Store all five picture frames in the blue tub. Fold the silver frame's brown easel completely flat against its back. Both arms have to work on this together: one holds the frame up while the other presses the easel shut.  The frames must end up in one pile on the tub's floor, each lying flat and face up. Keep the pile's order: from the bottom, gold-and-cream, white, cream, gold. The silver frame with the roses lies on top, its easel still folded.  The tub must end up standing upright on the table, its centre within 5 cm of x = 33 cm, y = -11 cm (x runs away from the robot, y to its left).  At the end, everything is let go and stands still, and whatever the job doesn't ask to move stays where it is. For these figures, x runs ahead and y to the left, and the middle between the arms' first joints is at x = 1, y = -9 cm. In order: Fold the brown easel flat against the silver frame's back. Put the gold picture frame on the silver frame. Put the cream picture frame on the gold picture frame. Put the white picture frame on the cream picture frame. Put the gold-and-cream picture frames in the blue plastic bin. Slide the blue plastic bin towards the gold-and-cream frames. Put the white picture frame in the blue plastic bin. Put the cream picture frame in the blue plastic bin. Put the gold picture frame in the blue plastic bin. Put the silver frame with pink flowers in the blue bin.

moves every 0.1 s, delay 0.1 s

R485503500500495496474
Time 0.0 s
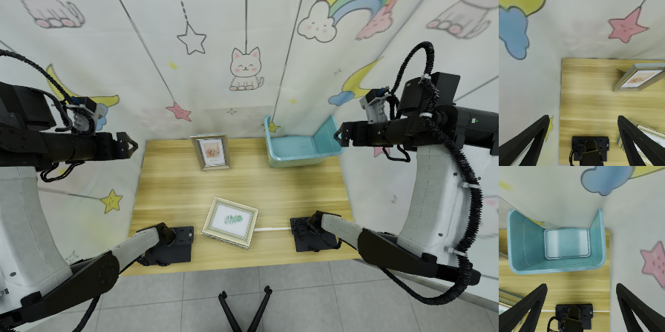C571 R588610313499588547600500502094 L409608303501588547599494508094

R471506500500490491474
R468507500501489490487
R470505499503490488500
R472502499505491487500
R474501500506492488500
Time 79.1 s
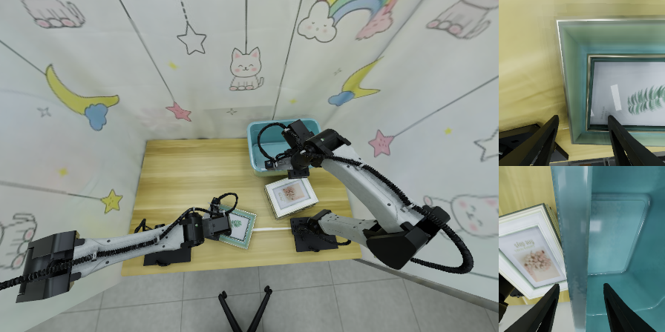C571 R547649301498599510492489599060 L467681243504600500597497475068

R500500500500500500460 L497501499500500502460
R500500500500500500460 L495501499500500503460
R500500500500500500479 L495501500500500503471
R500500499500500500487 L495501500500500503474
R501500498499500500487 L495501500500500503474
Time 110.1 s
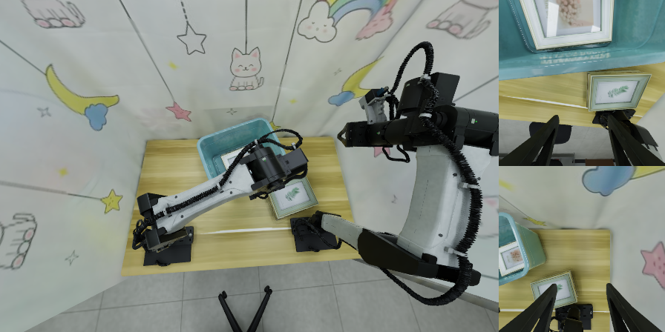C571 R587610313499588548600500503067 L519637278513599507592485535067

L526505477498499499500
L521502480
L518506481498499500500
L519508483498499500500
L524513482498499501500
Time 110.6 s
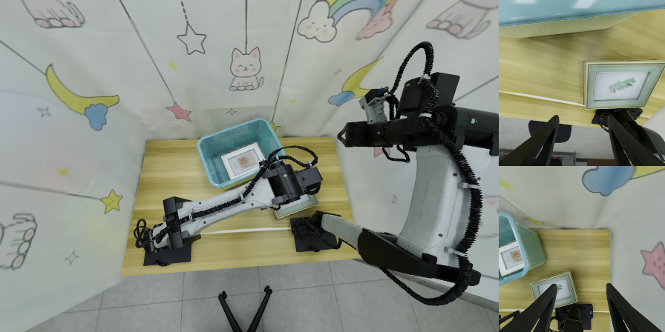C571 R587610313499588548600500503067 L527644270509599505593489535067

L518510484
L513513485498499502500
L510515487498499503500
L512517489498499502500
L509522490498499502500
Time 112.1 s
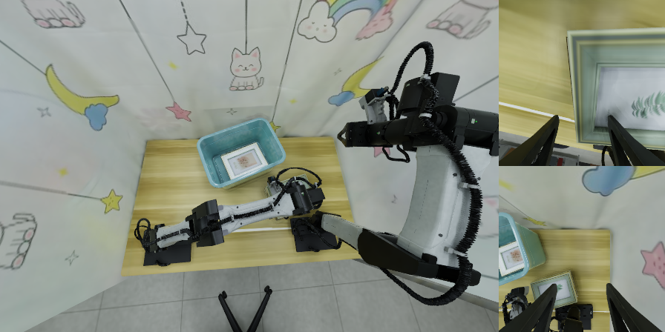C571 R587610313499588548600500503067 L535669263498600501594501534067

L504507498
L504508498
L503507498
L503507498
L503507498
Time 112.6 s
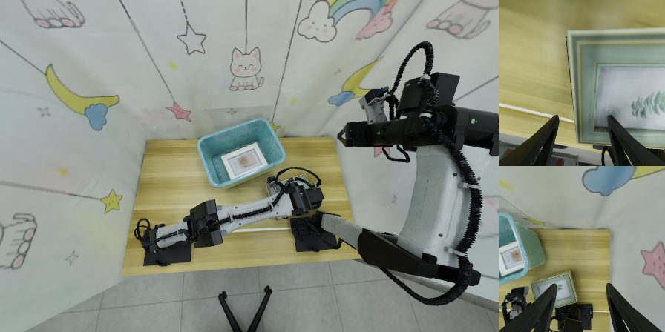C571 R587610313499588548600500503067 L535669263500600502594500534067

L503507498
L502507498
L502507498
L503507498
L503507498
L502507498
L503507498
L502507498
L502507498
L503507498
L502504498499499500460
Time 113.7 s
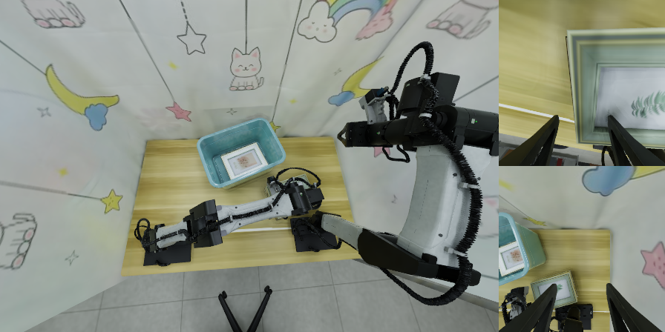C571 R587610313499588548600500503067 L535669263500600502594500534067

L501502499499499500460
L498501498498499501460
L496501497498499502471
L496501498498499502474
L497501497498499502474
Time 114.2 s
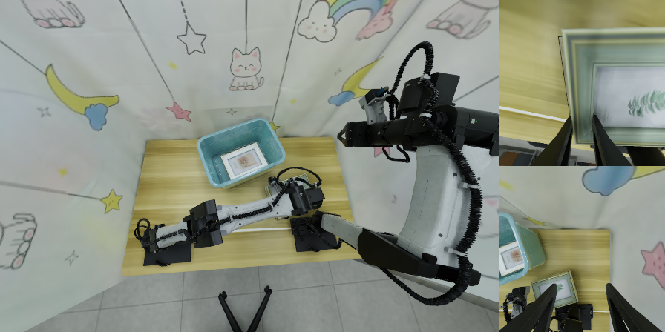C571 R587610313499588548600500503067 L536669264502600503594497534027

L497488497498499502474
L496474498
L492456500499499500490
L486440503499499498490
L478424508501498493490
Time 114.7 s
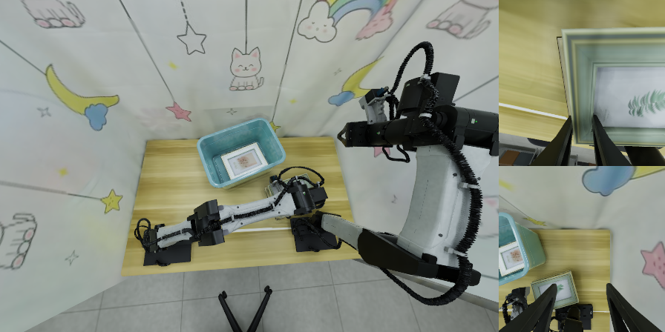C571 R587610313499588548600500503067 L537667264501600502594498534027

L473413513502498488490
L475424512502498489490
L473413516504498484490
L480432510503500487490
L477427511504500485490
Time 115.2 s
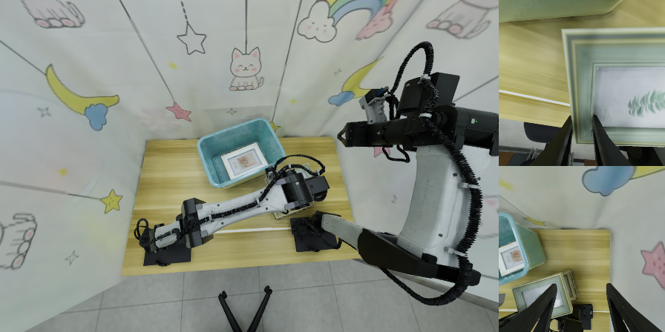C571 R587610313499588548600500503067 L532649268508600504592491537027

L468426518505500485490
L470435516505500487490
L462430521506499486490
L460442523505500489490
L454454527505500493490
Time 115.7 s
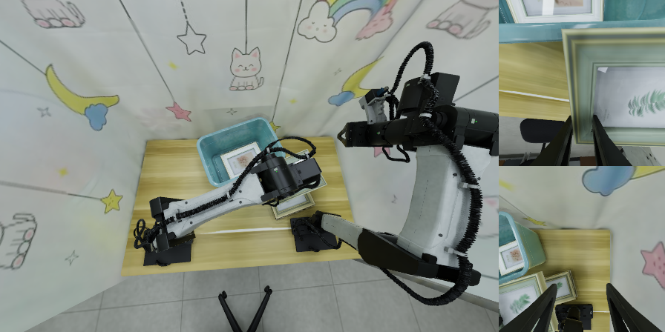C571 R587610313499588548600500503067 L525634275518598508590480538027

L452462529505500496490
L464467518504501496490
L466468516504502495490
L463469517505502495490
L456468522505501496490
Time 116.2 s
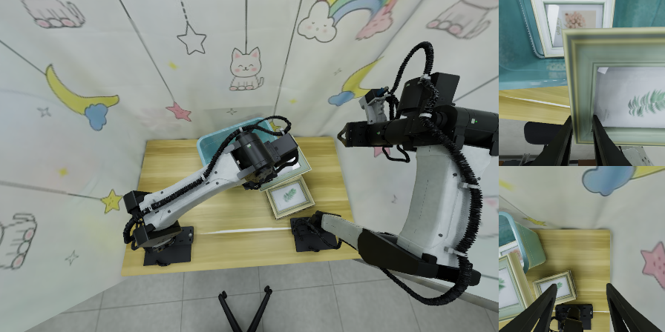C571 R587610313499588548600500503067 L512632285515598509590483541027

L464465519506501494490
L465466519506502494490
L463469517506502495490
L458470520506502496490
L464469517506501495490
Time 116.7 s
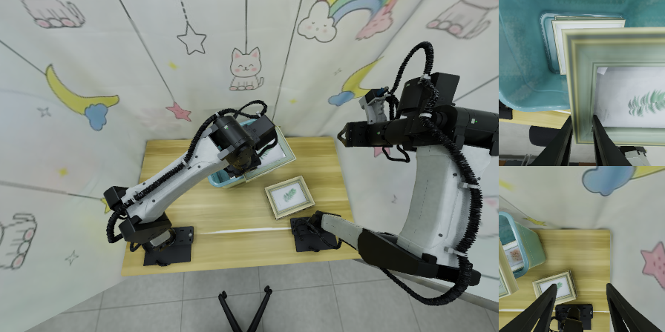C571 R587610313499588548600500503067 L499631295512599510589485542027

L466476515505502497490
L467485512503502499490
L468489511502502500490
L475498508499501501490
L485506503497502502490
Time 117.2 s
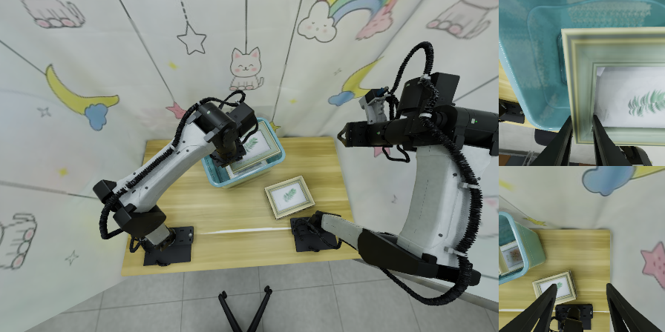C571 R587610313499588548600500503067 L488634303507599507589491545027

L493517498495503504490
L496527498494502505490
L498534500496502502490
L501534503
L504520506504501495490
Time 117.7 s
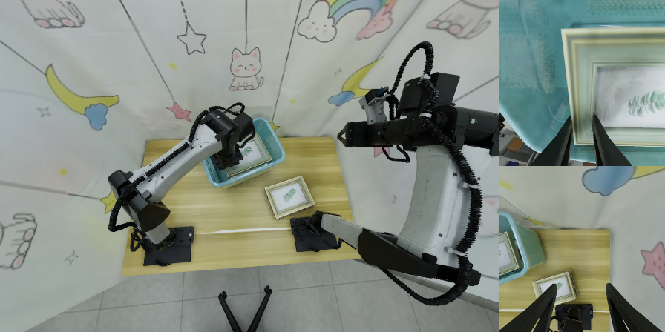C571 R587610313499588548600500503067 L483648300496600496590506544027

L507515510507501493490
L508513511508501492490
L507513510507501493490
L507501510507501492490
L508496511508501492490
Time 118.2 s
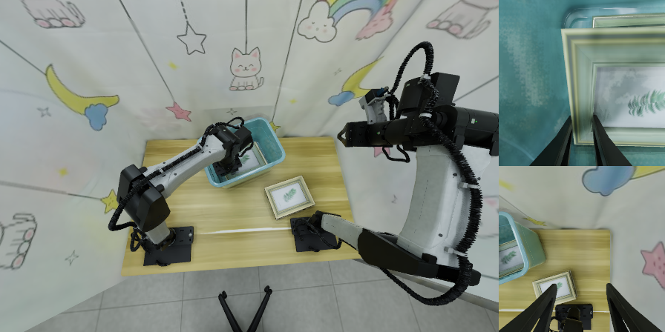C571 R587610313499588548600500503067 L482663300494600494590507543027

L507497509507501493490
L504498507505500494490
L502498505504500495490
L501499504503500496490
L500500502502500497490
